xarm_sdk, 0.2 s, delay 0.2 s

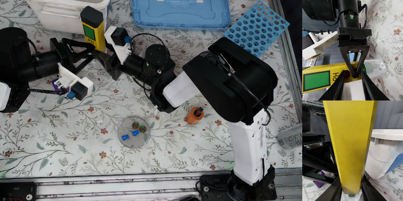R 371 64 95, 52 86 -3, 86 -52 -1, 35. L 346 84 105, 46 -85 -26, -20 19 -96, 37. Camera -1 3 694, 34 -12 -93, -4 -99 11
right.set_servo_cartesian([371.3, 64.4, 95.4, -156.3, -88.0, 35.2])
right.set_gripper_position(318)
left.set_servo_cartesian([346.4, 83.6, 104.5, -105.2, -5.0, -150.1])
left.set_gripper_position(335)

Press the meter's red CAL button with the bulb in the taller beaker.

right.set_servo_cartesian([368.8, 67.2, 120.7, -159.0, -88.2, 39.1])
right.set_gripper_position(0)
left.set_servo_cartesian([320.5, 106.7, 103.8, -106.1, -4.3, -147.4])
left.set_gripper_position(324)
